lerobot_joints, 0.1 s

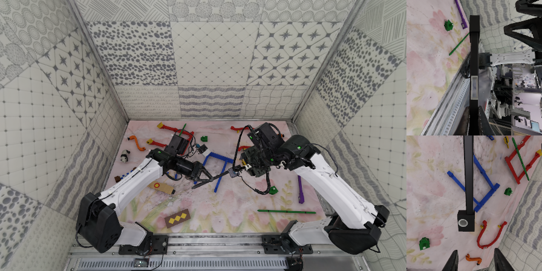R joints 42 78 96 -79 1 -77, 229 -110 289, 36 30 -89, 80 40 45, 42. L joints -31 80 66 -44 61 -17, 189 27 240, -24 -88 -41, -39 -30 87, 11. Camera -118 57 881, 64 -1 -77, 0 -100 0
{"right_j1.pos": 41.7, "right_j2.pos": 78.1, "right_j3.pos": 96.2, "right_j4.pos": -79.4, "right_j5.pos": 1.2, "right_j6.pos": -77.2, "right_grip.pos": 45, "left_j1.pos": -31.0, "left_j2.pos": 80.3, "left_j3.pos": 65.6, "left_j4.pos": -44.5, "left_j5.pos": 60.6, "left_j6.pos": -17.1, "left_grip.pos": 12}

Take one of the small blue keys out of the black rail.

{"right_j1.pos": 41.7, "right_j2.pos": 78.1, "right_j3.pos": 96.2, "right_j4.pos": -79.4, "right_j5.pos": 1.2, "right_j6.pos": -77.3, "right_grip.pos": 46, "left_j1.pos": -35.6, "left_j2.pos": 78.3, "left_j3.pos": 59.0, "left_j4.pos": -37.7, "left_j5.pos": 50.5, "left_j6.pos": -10.1, "left_grip.pos": 0}
